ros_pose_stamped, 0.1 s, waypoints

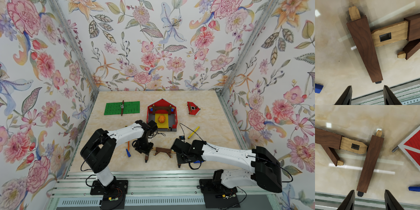R 140 -113 59, 22 7 -97, 12 -99 -4, 40. L 177 117 47, -19 -2 -98, -40 -91 10, 41. Camera -130 47 872, 65 -2 -76, -1 -100 1
right_pose: {position: {x: 0.1402, y: -0.1131, z: 0.0594}, orientation: {x: -0.992, y: -0.057, z: -0.114, w: 0.027}}
right_gripper: {position: 0.0403}
left_pose: {position: {x: 0.1767, y: 0.1165, z: 0.0472}, orientation: {x: 0.973, y: -0.211, z: -0.093, w: 0.029}}
left_gripper: {position: 0.0410}

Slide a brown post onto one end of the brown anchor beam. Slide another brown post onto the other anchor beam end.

right_pose: {position: {x: 0.1424, y: -0.1142, z: 0.0612}, orientation: {x: -0.980, y: -0.150, z: -0.123, w: 0.045}}
right_gripper: {position: 0.0438}
left_pose: {position: {x: 0.1837, y: 0.1190, z: 0.0488}, orientation: {x: 0.953, y: -0.294, z: -0.050, w: 0.054}}
left_gripper: {position: 0.0443}
